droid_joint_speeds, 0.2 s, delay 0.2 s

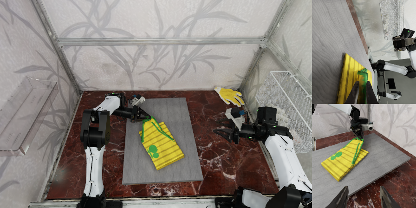R joints -12 65 55 -50 -66 -57, 265 -216 263, 43 83 -35, 88 -47 -2, 49. L joints -7 133 104 -71 79 26, 402 89 156, -15 -97 -19, -30 -14 94, 12. Camera -145 65 897, 65 -2 -76, -2 -100 0

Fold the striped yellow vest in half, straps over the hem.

[0.00, 0.00, 0.00, 0.00, 0.00, 0.00, 0.46, 0.00, 0.00, 0.00, 0.00, 0.00, 0.00, 0.68]
